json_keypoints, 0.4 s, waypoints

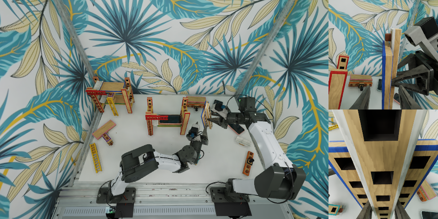R 336 -203 270, 43 75 -50, 90 -37 23, 31. L 277 -141 275, 90 -35 24, -42 -86 29, 42. Camera -114 65 896, 62 -2 -78, -1 -100 2
{"right": {"points": [283.7, -292.5, 330.3, 312.8, -193.6, 263.7, 358.9, -212.4, 275.6]}, "left": {"points": [168.9, -98.3, 245.9, 264.3, -167.6, 284.3, 290.3, -114.0, 266.0]}}

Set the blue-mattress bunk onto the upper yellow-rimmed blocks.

{"right": {"points": [283.3, -292.3, 330.5, 326.6, -199.7, 267.0, 344.6, -207.0, 271.7]}, "left": {"points": [168.4, -98.3, 242.7, 263.1, -169.0, 279.9, 289.4, -116.2, 262.4]}}
